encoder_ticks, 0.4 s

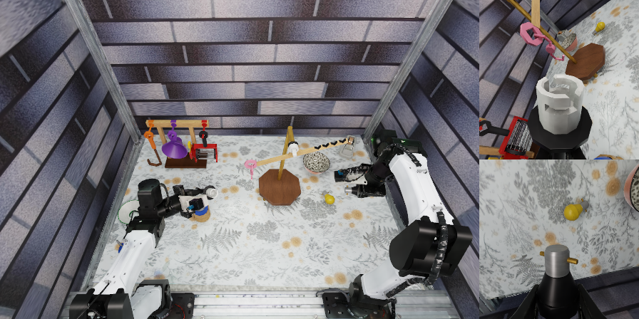R joints -9 92 92 -81 -2 -89, 309 -347 194, 13 1 -99, 98 -16 12, 38. L joints 1 60 31 5 53 66, 296 174 204, 56 -79 -26, -67 -25 -70, 13. Camera -120 59 893, 63 0 -78, 0 -100 0
1949,3100,3089,1123,2030,1034,38,2059,2735,2404,2108,2653,2800,13

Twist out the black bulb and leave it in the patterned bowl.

1929,3376,3351,1191,2001,787,0,2009,2858,2684,1830,2452,2641,0
